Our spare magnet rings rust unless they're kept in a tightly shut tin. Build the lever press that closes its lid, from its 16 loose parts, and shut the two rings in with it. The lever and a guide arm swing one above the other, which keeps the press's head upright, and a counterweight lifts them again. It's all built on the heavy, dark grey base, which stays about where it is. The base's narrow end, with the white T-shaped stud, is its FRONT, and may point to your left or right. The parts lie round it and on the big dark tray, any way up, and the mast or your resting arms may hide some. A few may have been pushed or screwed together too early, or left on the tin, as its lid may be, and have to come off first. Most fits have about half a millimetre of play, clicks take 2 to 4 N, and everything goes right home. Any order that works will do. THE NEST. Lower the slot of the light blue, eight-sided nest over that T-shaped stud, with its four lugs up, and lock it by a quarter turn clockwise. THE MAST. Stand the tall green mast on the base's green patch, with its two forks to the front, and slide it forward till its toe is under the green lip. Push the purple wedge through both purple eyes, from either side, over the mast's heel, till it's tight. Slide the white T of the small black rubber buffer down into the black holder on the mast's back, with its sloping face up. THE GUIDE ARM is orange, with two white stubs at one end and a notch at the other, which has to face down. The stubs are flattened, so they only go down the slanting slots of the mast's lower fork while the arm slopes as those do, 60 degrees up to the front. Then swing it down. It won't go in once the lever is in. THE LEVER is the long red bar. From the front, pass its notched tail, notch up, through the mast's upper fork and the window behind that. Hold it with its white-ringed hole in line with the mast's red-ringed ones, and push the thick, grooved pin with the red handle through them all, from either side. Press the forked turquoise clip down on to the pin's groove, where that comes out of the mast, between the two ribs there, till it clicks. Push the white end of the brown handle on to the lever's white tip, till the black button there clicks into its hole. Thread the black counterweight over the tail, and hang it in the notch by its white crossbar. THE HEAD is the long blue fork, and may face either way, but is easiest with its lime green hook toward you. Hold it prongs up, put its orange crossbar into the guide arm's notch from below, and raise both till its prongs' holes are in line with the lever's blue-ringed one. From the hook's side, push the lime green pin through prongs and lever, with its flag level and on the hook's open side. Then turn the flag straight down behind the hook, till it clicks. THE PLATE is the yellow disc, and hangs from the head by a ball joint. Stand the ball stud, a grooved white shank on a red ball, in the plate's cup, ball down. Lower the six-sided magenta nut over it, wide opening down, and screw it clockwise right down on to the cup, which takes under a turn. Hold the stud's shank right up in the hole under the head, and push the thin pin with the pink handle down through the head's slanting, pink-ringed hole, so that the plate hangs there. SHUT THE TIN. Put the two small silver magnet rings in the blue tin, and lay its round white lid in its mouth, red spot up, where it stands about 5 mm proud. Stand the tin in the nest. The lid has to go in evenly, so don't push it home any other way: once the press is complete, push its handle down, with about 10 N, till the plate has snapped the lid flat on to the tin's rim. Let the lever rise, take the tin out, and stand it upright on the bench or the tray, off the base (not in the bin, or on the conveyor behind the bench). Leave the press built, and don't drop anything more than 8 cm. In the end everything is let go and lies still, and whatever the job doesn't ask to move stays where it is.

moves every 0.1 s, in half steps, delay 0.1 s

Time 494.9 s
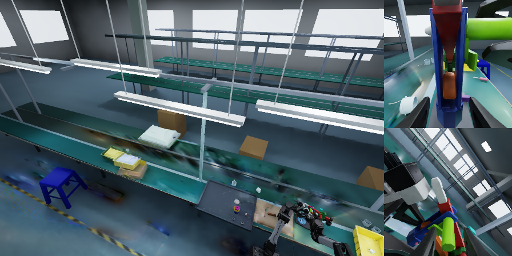C532 R769874491540499592560425473039 L773895497592492463463501407055

L500504500
L500506500
L500508500
L500508500
